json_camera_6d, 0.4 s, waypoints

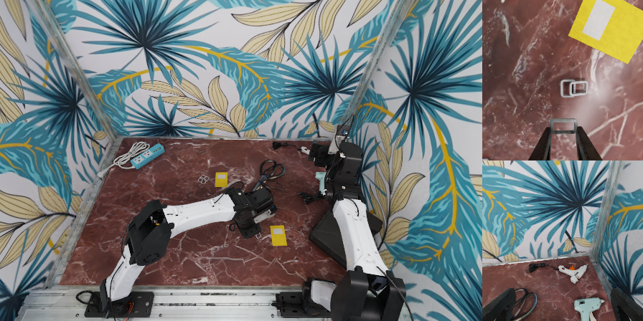R 295 -53 784, 13 -59 80, 99 13 -7, 92. L 30 253 861, 16 54 83, 45 71 -55, 24. Camera 882, 2 -63 -77
{"right": {"position": [0.295, -0.053, 0.784], "rotation": [0.057, -0.797, -0.601, 0.989, 0.126, -0.072], "gripper": 0.092}, "left": {"position": [0.030, 0.253, 0.861], "rotation": [0.881, -0.455, 0.129, 0.446, 0.708, -0.547], "gripper": 0.024}}

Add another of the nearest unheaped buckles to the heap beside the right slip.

{"right": {"position": [0.295, -0.053, 0.784], "rotation": [0.057, -0.797, -0.601, 0.989, 0.126, -0.072], "gripper": 0.092}, "left": {"position": [0.042, 0.280, 0.890], "rotation": [0.870, -0.474, 0.136, 0.464, 0.695, -0.549], "gripper": 0.000}}
